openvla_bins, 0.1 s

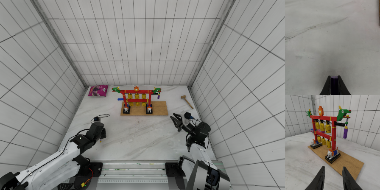R 208 142 674, -67 -54 51, 74 -51 43, 30. L -306 264 749, -9 3 100, 99 -13 9, 14. Camera 794, -1 -64 -77

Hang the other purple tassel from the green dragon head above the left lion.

128 128 128 128 128 128 83 128 128 128 128 128 128 1
